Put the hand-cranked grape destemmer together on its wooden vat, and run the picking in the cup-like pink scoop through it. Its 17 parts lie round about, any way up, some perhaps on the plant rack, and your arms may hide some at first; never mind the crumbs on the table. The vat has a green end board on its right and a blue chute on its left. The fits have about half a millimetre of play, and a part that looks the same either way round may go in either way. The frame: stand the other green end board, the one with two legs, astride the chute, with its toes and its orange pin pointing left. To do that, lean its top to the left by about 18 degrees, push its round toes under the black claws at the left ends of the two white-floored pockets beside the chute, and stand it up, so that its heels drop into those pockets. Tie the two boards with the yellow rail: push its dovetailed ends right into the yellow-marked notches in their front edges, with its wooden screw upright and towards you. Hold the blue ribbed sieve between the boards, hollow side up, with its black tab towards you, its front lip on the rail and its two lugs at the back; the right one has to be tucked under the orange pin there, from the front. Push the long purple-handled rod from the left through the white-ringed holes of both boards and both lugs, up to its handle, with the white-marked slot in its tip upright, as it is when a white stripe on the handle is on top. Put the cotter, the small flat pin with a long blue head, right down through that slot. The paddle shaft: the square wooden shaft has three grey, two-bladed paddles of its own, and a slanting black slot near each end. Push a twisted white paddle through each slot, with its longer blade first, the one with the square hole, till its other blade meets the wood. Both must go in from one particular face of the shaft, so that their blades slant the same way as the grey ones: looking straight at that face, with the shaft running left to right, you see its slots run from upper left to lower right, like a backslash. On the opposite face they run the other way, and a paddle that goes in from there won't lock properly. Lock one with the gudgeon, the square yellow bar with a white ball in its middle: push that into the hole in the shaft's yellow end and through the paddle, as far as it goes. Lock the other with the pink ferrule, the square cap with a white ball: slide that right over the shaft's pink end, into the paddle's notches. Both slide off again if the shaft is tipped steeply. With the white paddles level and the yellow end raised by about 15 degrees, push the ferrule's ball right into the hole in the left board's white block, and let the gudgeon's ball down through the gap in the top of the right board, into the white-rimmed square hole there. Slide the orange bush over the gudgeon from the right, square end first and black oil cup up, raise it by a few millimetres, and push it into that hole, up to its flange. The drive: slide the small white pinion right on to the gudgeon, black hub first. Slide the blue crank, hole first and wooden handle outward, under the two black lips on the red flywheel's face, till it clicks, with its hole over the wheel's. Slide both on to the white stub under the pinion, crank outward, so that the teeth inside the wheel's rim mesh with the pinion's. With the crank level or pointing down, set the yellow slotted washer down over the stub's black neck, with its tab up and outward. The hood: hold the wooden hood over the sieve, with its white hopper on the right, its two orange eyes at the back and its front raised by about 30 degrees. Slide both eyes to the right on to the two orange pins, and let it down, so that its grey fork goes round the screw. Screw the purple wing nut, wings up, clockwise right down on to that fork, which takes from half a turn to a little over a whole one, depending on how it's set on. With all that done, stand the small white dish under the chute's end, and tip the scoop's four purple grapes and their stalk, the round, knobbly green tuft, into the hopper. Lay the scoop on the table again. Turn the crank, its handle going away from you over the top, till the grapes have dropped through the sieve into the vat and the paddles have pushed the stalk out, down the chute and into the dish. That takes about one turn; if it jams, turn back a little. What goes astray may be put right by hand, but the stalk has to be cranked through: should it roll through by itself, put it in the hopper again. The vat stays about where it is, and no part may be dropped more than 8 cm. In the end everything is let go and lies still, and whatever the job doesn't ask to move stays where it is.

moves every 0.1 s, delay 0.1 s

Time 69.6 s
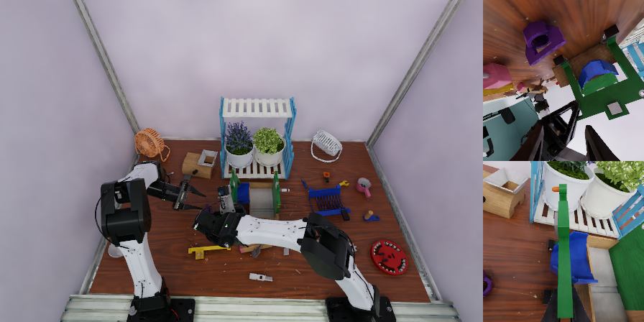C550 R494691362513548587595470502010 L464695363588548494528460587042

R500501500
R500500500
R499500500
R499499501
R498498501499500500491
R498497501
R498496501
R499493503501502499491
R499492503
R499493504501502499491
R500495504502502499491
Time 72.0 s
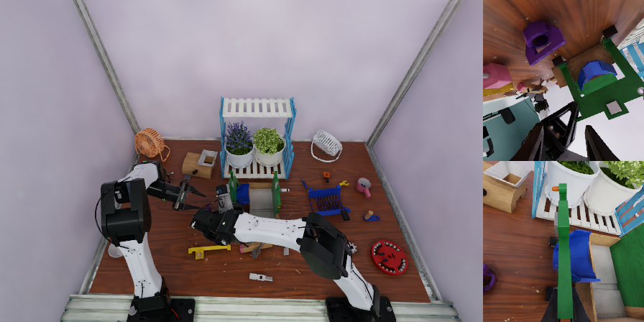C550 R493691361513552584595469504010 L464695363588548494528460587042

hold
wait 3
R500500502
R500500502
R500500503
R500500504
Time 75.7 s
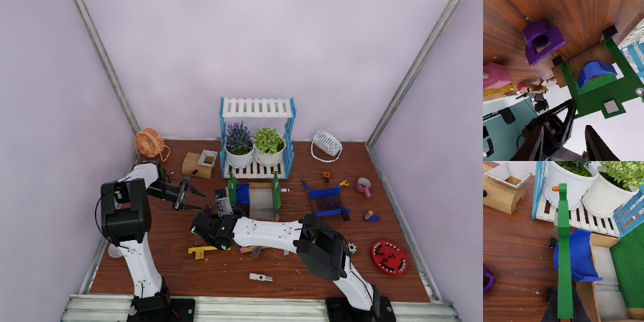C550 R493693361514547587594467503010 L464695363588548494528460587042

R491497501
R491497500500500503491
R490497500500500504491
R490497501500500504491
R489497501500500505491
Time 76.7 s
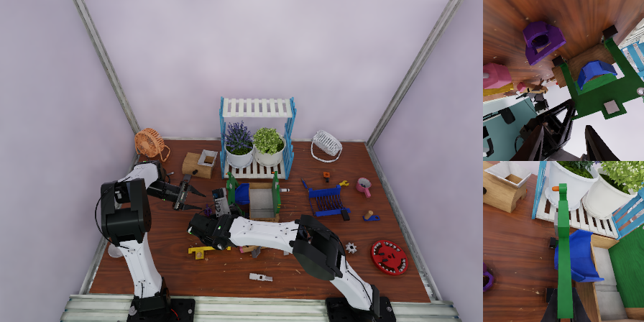C550 R492693361516547587593463503010 L464695363588548494528460587042

R490496501500499506491
R490496501500499506491
R490496501500499506491
R490496501500499506491
R490496501500499506491
R490496501500499506491
R490496500500499506491
R490496500500499506491
R491495500500499506491
R491495499500499506491
R491495499500499506491
R491494499500500506491
R491494499500500506491
R491494499500500506491
R491494500500500506491
R493495500500500505491
R495495500500500503491
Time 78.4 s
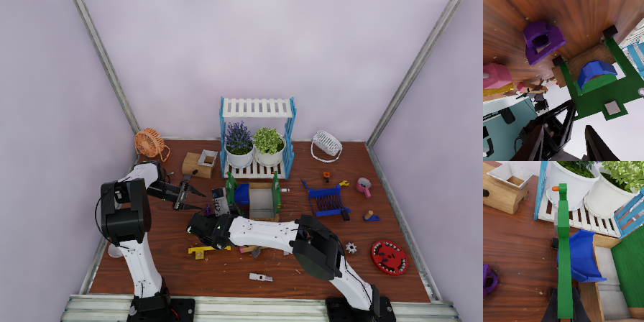C550 R491693361515548587594466503010 L464695363588548494528460587042

R496495500500499503491
R496495500500499503491
R496495500500499503491
R496496500500499503491
R496495500500499503491
R496495500500499503491
R496496500500499503491
R496495499500499503491
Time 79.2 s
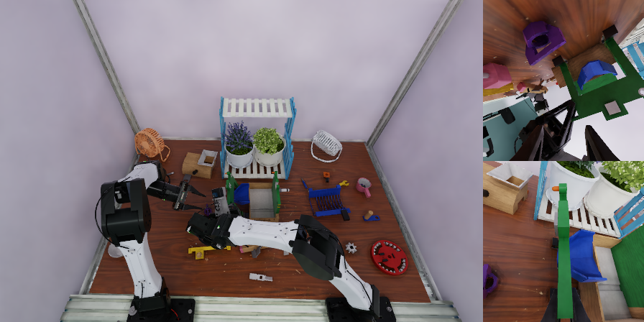C550 R491693361515548587594466502010 L464695363588548494528460587042

R496495498
R498496498
R500495499501500504491
R502495500501501505491
R502496500500501506491
R503496500500501506491
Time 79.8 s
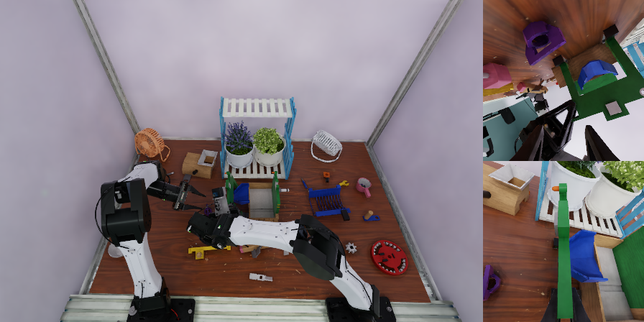C550 R491693361514548587595468503010 L464695363588548494528460587042

R503496500501501506491
R503495500501501507491
R503495500501501506491
R503495500501501506491
R503495500500501507491
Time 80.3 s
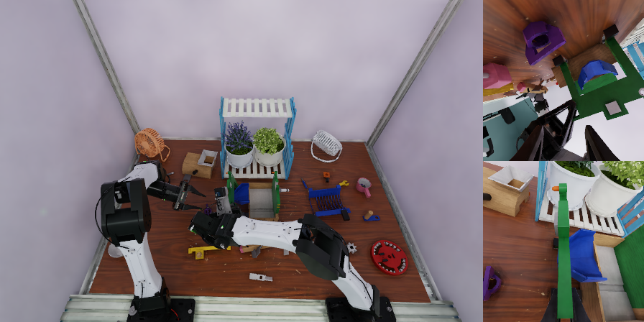C550 R491693361512548587596471503010 L464695363588548494528460587042

R504496500500501507491
R504495500501501507491
R504495500501500507491
R504496500501500506491
R503495500501500506491
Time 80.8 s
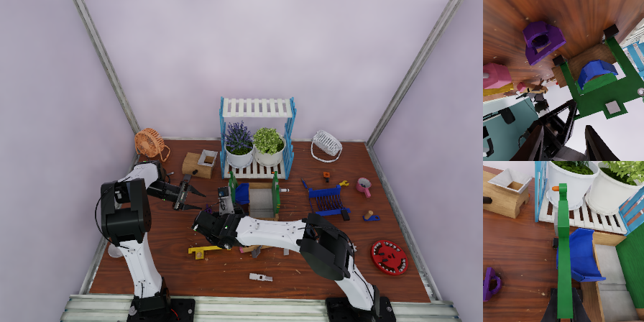C550 R493693361510549587597477503010 L464695363588548494528460587042

R502496500500500504491
R501496500501501504491
R501495500501501503491
R501496500501501503491
R501496500500500503491
R501496500
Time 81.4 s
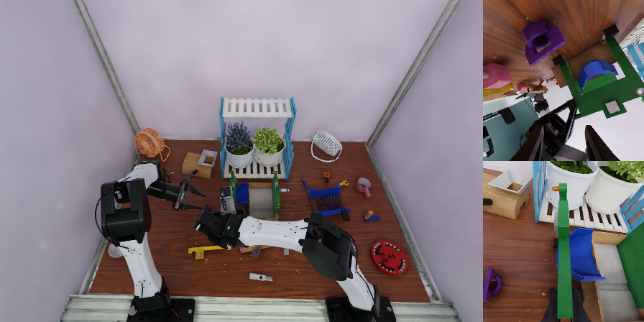C550 R493693361508549587598479503010 L464695363588548494528460587042

R500496500
R500496500
R500496499
R500496499
R500496499
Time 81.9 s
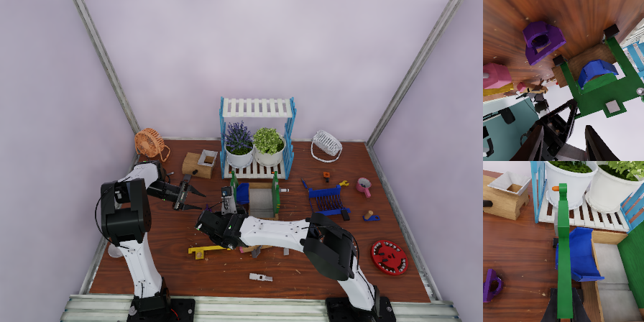C550 R494693362508550586598481502010 L464695363588548494528460587042

R500496499
R501496500
R502497501501501500491
R502497501501501501491
R503497501501501502491
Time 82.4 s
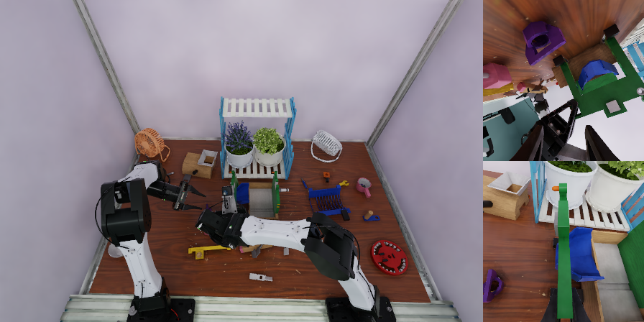C550 R494693362507550586598482502010 L464695363588548494528460587042

R503498501501501503491
R504498501501501503491
R504498501501501503491
R504499501501501503491
R504499501501501503491
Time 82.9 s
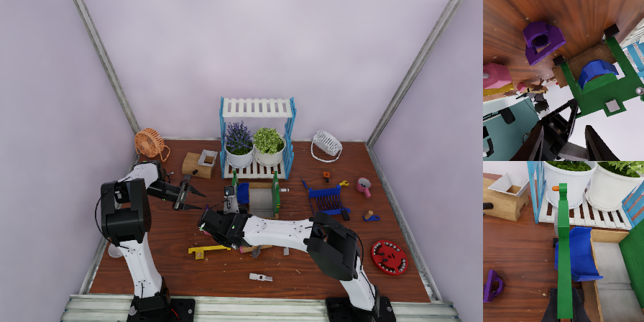C550 R495693362506550586599485502010 L464695363588548494528460587042

R504499501501501503491
R504499501501501503491
R504499501501501503491
R504499501501501503491
R504499501501501503491
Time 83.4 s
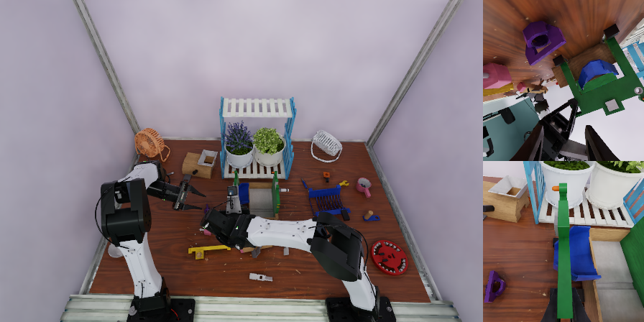C550 R496693362504551586599489502010 L464695363588548494528460587042

R504499501501501504491
R504499501501501504491
R504499501501501504491
R504499501501501503491
R504498501501501503491
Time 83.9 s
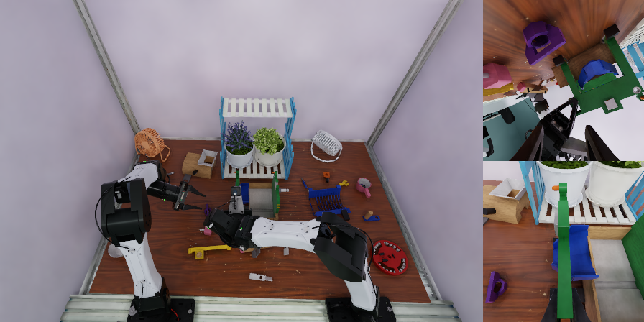C550 R497693362501551586600494502010 L464695363588548494528460587042

R504499501501500503491
R504499501501501503491
R504498501501501503491
R503498502
R503498502
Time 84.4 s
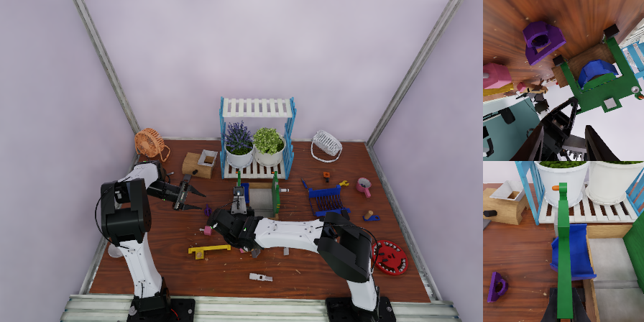C550 R498694361499551586600499502010 L464695363588548494528460587042

R502498502
R503498502
R502498502
R502498502
R502498502
R502498502
R502498502
R502498502
R502498502501501501514
R502498502501501501509
R502499501501501500506
R510510499500501493500
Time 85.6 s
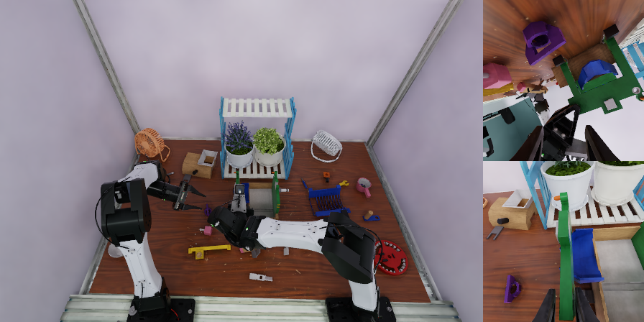C550 R495690362492549587600509504019 L464695363588548494528460587042

R513519498498501488500
R513520498498501488500
R512519498498502489500
R511518498499501490500
R508515499499501492500
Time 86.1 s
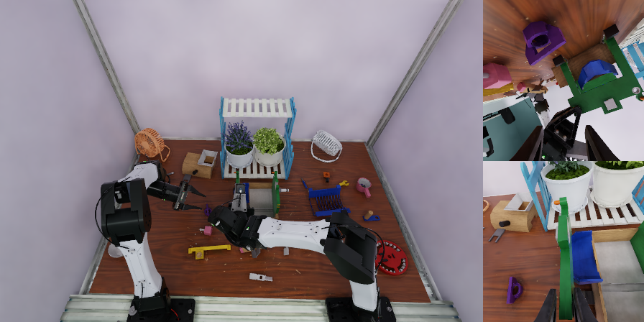C550 R496690362494549587600507503018 L464695363588548494528460587042

R505509500500501495500
R501501500
R500497501
R499496501
R498496501
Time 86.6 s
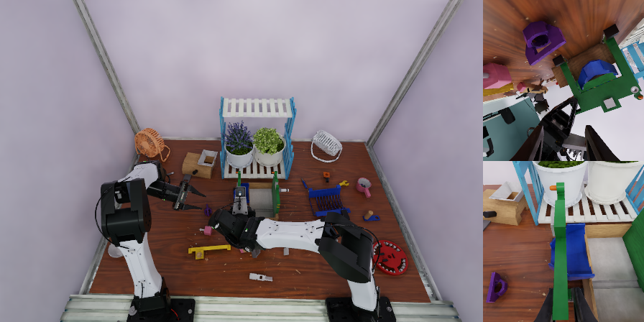C550 R499694361498550586600500502018 L464695363588548494528460587042

R498497501
R498497501
R498497501
R498497500
R498497501
R498497501
R498497501
R498497500
R498497500
R499498500
R499498501
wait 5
R500497495 L501500495503502503500
R500494489 L502500491505504506500
R501487476 L501500480512507514500
R502478463 L500500472519510522500
